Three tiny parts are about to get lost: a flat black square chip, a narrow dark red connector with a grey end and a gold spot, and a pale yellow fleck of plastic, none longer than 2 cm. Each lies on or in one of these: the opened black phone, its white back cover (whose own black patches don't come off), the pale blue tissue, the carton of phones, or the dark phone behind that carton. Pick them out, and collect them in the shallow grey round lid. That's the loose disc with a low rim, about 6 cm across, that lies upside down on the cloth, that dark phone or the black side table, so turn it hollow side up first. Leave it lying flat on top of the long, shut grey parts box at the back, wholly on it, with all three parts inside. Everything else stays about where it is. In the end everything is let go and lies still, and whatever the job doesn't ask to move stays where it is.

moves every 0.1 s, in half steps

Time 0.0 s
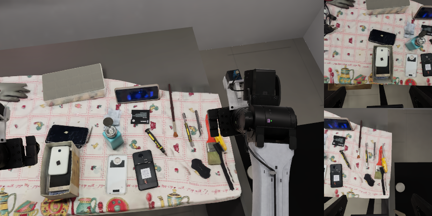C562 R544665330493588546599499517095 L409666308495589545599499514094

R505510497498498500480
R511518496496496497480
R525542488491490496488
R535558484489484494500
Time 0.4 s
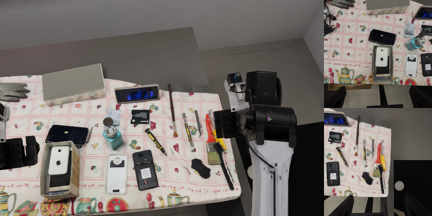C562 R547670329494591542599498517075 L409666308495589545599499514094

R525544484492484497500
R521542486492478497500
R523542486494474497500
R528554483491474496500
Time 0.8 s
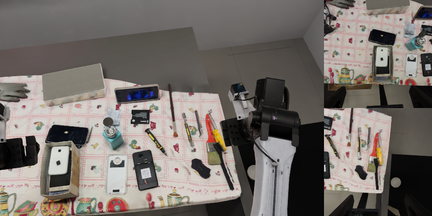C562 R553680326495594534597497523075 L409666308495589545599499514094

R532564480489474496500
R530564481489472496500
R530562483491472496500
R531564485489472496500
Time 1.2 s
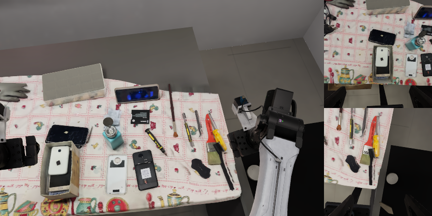C562 R560690323495596526595496532075 L409666308495589545599499514094

R533570486487470495500
R533570486486472497500
R535572484485472495500
R538572483485472493500
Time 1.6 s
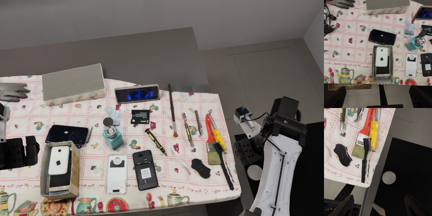C562 R566702321494598518591497542075 L409666308495589545599499514094

R538570483485474493500
R542572479483474493500
R542570479483474493500
R540566479483474493500
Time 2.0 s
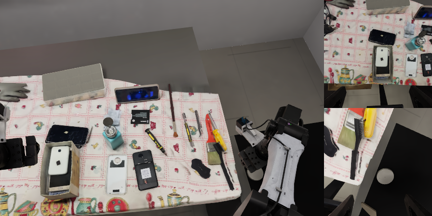C562 R573714318496599510586498551075 L409666308495589545599499514094

R527548485489480496500
R523538486491482496500
R519534485491484496500
R517536483488486498500
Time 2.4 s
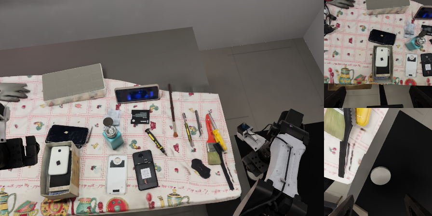C562 R577720317499600506582497558075 L409666308495589545599499514094

R513534482488488500500
R509528483490490500500
R507522483490492500500
R503520482489492502500
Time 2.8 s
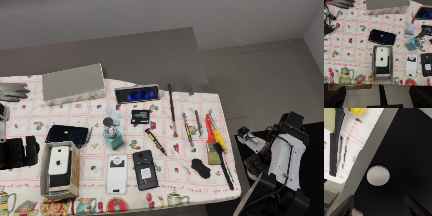C562 R580724316501600503579497561075 L409667308495589545599499514094

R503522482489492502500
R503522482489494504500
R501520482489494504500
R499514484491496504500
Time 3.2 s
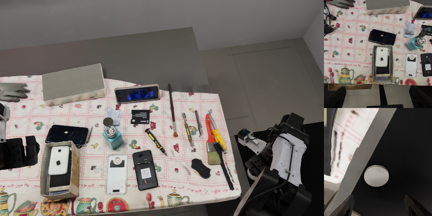C562 R581726316502600501578498562075 L409667308495589545599499514094

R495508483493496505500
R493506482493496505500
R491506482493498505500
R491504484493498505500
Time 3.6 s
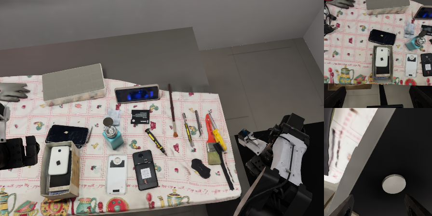C562 R582727316502600501578498563075 L409667308495589545599499514094

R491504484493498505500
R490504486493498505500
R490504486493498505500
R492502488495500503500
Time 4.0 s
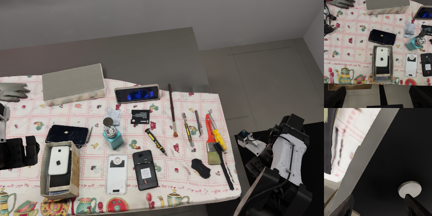C562 R581727315501600500577500564075 L409667308495589545599499514094

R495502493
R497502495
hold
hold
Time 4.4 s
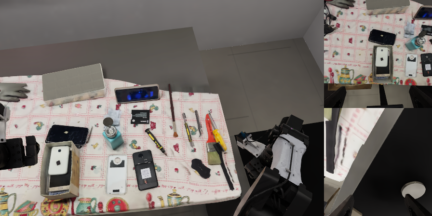C562 R580727314500600498577501564075 L409667308495589545599499514094

hold
hold
R525502507
R547508511
R574512518
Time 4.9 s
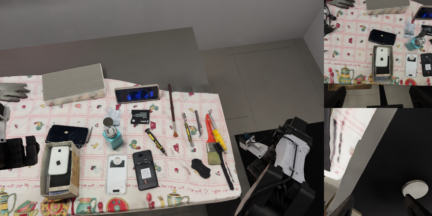C562 R584729312498600496578504562075 L409667308495589545599499514094

R588510531
R597506536507494495500
R573502532507494495500
R568502529507492495500
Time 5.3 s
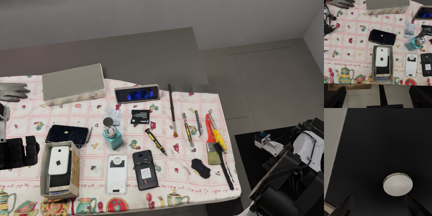C562 R596732315498600496579504561075 L409667308495589545599499514094

R560502527505492495500
R552500526505494495500
R535512519505496497500
R518520513505496497500
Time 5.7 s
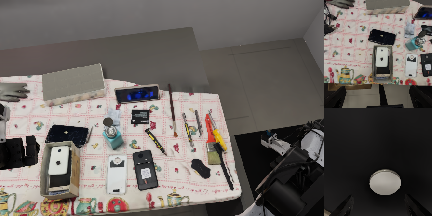C562 R602733317498600497578504562075 L409667308495589545599499514094

R512524514505496497500
R510526512
R506526509
R506524509
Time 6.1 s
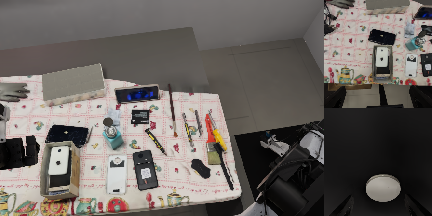C562 R603737317498600497577503563075 L409667308495589545599499514094

R506518509
R506518509
R504520509
R505522507
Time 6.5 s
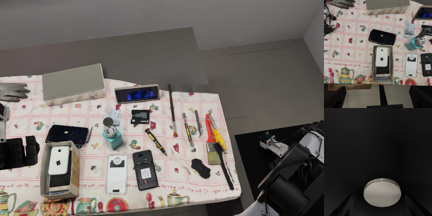C562 R603739317499600498577502563075 L409667308495589545599499514094

R503516507
R505510507
R505506507
R505506507
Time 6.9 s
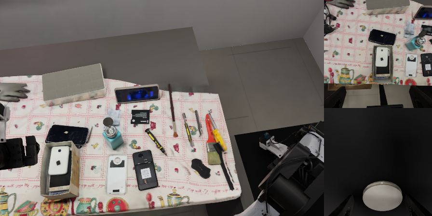C562 R603740317499600498577502563075 L409667308495589545599499514094

R503506507
R503506507
R501504504
R501502504
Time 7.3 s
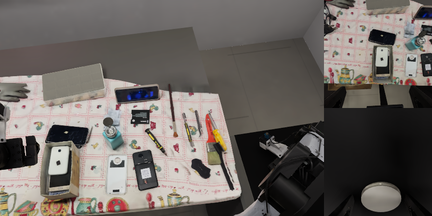C562 R603740318499600498577502564075 L409667308495589545599499514094

R501502504
R501502504
R501502504
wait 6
R500502502500500500475
R500502502500500500475
R496502497498500502486
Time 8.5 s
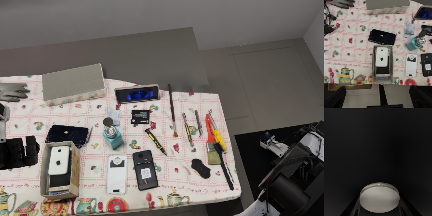C562 R604740318500600499577501564055 L409667308495589545599499514094

R497502495498500502495
R497500495498500502495
R497500495498500502495
R497486495498500502505
R497472493
R497430493
R497390495
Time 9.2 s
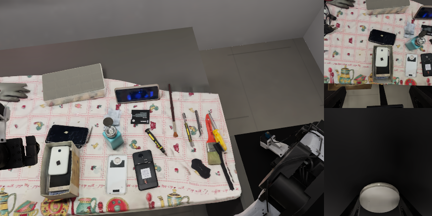C562 R604738318498600497577503564055 L409667308495589545599499514094

R498398498
R493422493
R486450485
R488464488
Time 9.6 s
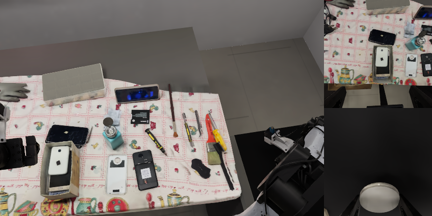C562 R604731319498600497577504564055 L409667308495589545599499514094

R493466493
R495466495
R498468498505500495500
R500476498505500495500
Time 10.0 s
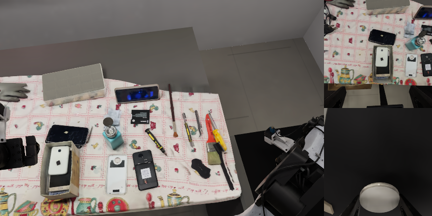C562 R603727318499600498577502564055 L409667308495589545599499514094

R502490500
hold
R500506500
R500506498
R500506498
R500506500
R498506500
R498506500
R500506500
R500506498
R500506500
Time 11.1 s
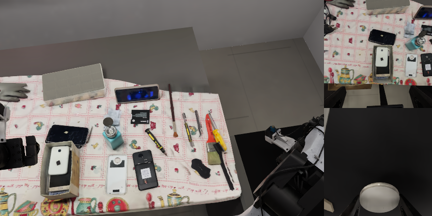C562 R603726318500600499577501564055 L409667308495589545599499514094

R490502500501500504500 L504502501501500496480
R480498500505500505500 L508504501503498492480
R453488501516496513500 L522508502508498481489
R428476503525494517500 L534510502511498472500
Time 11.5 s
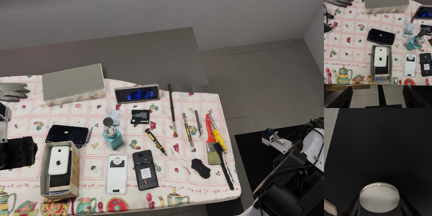C562 R599728316495600500577504564055 L410669308498590545599495514075

R415458509535494519500 L542506502517496464500
R414448517539492519500 L546500502519494463500
R419454522537492519500 L544498504521494463500
R413460520534490525500 L546498506519496461500
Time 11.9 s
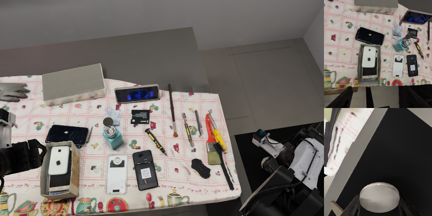C562 R587723316486598514575501567055 L416671308511586549596479516075

R407462517534490527500 L543498508519496461500
R412462516532490526500 L543496510517498462500
R406458513531488528500 L545496508517500461500
R404456513531488530500 L545494508518500459500
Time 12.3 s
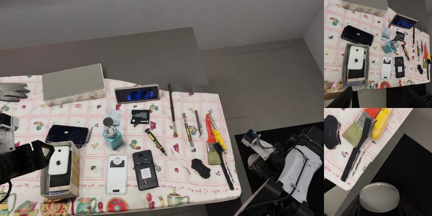C562 R574719317474593526571500570055 L421674308524581554591462516075

R405460509529488530500 L544496506517500461500
R403458508529488532500 L546494506517500461500
R401456508528486534500 L548492507518502459500
R405458507526486533500 L544490506516502460500
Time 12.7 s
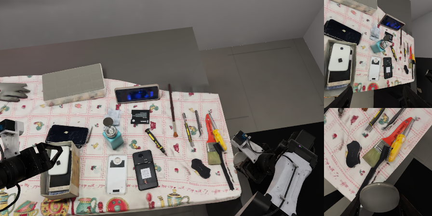C562 R561715318460585535567501574055 L427676309537573558583446515075

R403456506526486533500 L544490506516502458500
R402454504526486535500 L546490506516504458500
R406454505524488535500 L544490504514504460500
R406452505522488537500 L544488504514506460500
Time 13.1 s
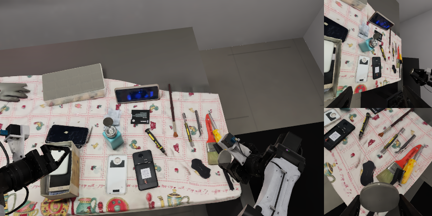C562 R547711318446574539560501580055 L432678309549563560572432514075

R404454505521486539500 L544488506514506458500
R407454505520488536500 L544488504514506460500
R409452508520488536500 L544486502514508458500
R409450510521488539500 L546484502514510458500
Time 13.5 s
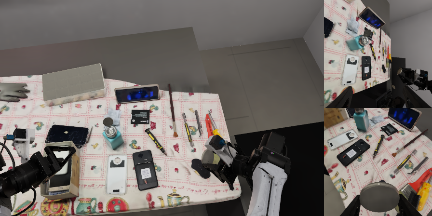C562 R533707317432562539552504585055 L437681310560552561558420512075

R415450511519488538500 L544484502514510460500
R415450509517488538500 L546484502512512459500
R415446511519488538500 L546482502512512459500
R417448509518488536500 L542482502511512461500
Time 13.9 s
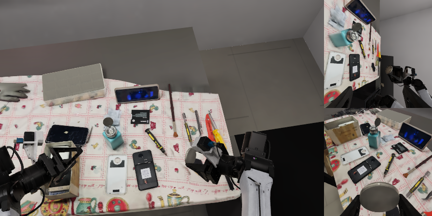C562 R519704316420549536544505590055 L443683310570540560543410509075

R417446511518486536500 L543482500511512461500
R416442515516486535500 L543480500513514462500
R422444516516486535500 L541480499512514466500
R420440516516486534500 L540478501512514468500
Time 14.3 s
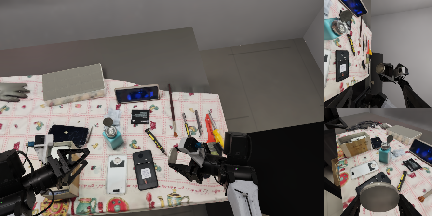C562 R506701316411536530535508593055 L448686310577527558528404508075

R417436517516486534500 L540476501512514470500
R420434516519484532500 L539476499511514472500
R420430516519484532500 L537476499511512474500
R424432516519486532500 L535474500513512476500
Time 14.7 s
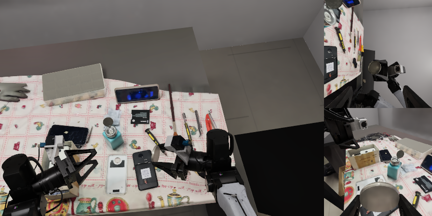C562 R493697316405523521524509597055 L454687310582516554514401507075

R426434515519486530500 L533478500512512480500
R450440515518494524500 L522476500511510486500
R458440517521496520500 L518478499510508488500
R463446513519498518500 L519480497510508490500
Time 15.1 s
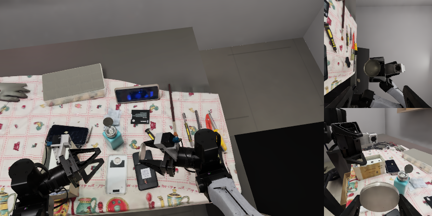C562 R484693316402513515516508598055 L458686311585508552507400505075

R461454511517496517500 L519488495508508491500
R467458512516498515500 L517490495506506491500
R475456514516500515500 L513488496507504493500
R477456512516500513500 L511490496507504495500
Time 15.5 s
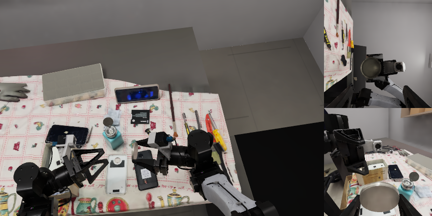C562 R479692316401509511512508599055 L460686311587504550502400505075

R480456510514500513500 L508492499507504495500
R480458510514500513500 L506494499505502497500
R477456512514500513500 L509496498
R481458513514500511500 L507494497505502497500
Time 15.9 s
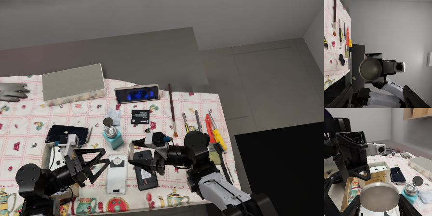C562 R476691315401506508509507599055 L462686311588502548501400504075

R485458514514502511500 L505494497
R491458515515504509500
R493462515513504508500 L500496498
R494464513511504508500 L500496498
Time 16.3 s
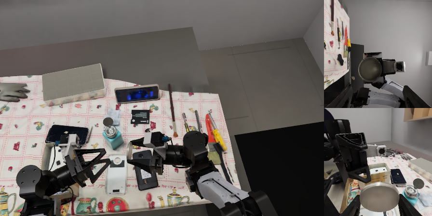C562 R476690316400505508509506599055 L462686311588501548500400503075

R494464513511504508500
R496470511509504506500
R499480508508502503500
R499490504
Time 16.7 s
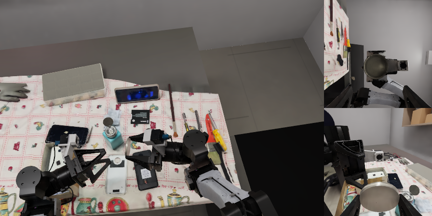C562 R475686317400502510510502600055 L462685311588500548500400502075

R500496500
hold
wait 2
L524502513
L545502522
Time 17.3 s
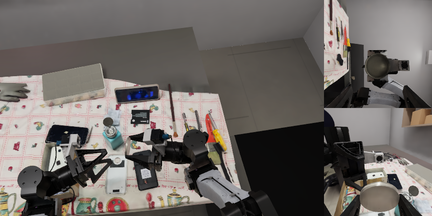C562 R475686318400501510510502599055 L464686311589501546499400503075

L546500527
L534490535504494501500
L525480539510492502500
L523474539510492502500
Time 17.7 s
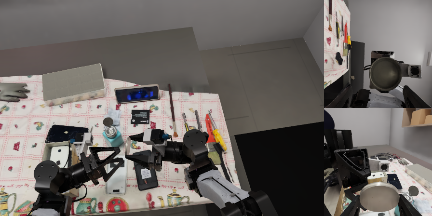C562 R475686318400501510510502599055 L471689313589503545500400507075

L517476530510494502500
L512478525510494500500
L510482522510494502500
L512482523508496501500
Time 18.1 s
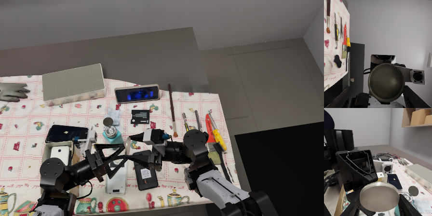C562 R475686318401501510510502599055 L474689315588503547500400506075

L512478521510496500500
L512480521510498500500
L512482521508496499500
L511480518508498501500
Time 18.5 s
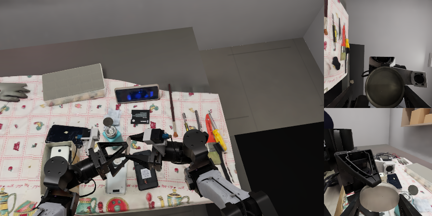C562 R475686318401502511511502599055 L476689316588502547500400505075

L509480516506498501500
L503480515506498501500
L502484513506498501500
L500486512
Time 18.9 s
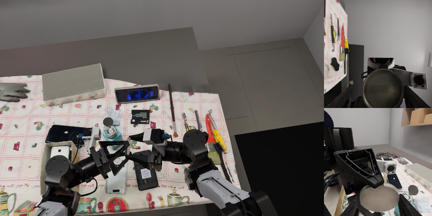C562 R475686318401502511511502599055 L477688317588502547500400505075

L500486512
L500486510506498501475
L501488508506498501475
L501494504504498501486
